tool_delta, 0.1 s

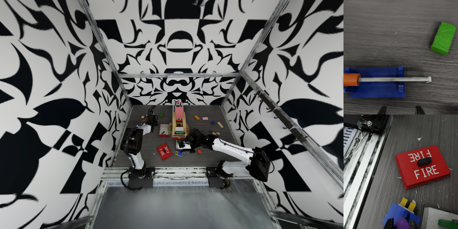R 83 753 250, -71 69 -13, -24 -7 97, 14. L -184 832 570, -6 68 73, 100 0 9, 26. Camera 904, 1 78 62, 100 -1 0

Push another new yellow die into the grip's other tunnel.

R495492502505499502486 L504500500500502499501
